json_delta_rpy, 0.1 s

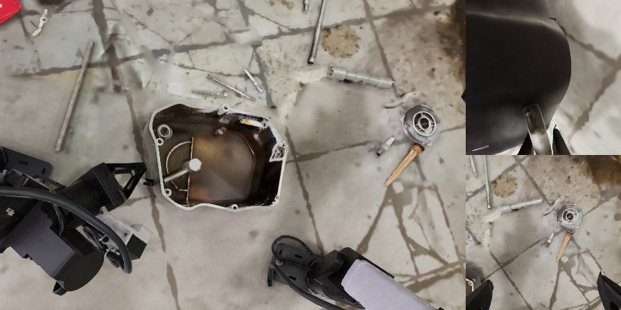R 274 -359 311, 45 -1 -89, -1 -100 0, 92. L 65 69 82, 70 -49 -52, -34 40 -85, 14. Camera 2 0 698, 23 -11 -97, 31 -93 18

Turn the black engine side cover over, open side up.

{"left": {"position": {"x": -3.9, "y": -0.3, "z": -12.3}, "rotation": {"roll": -0.9, "pitch": 2.3, "yaw": 1.8}, "grip": 0.12}}
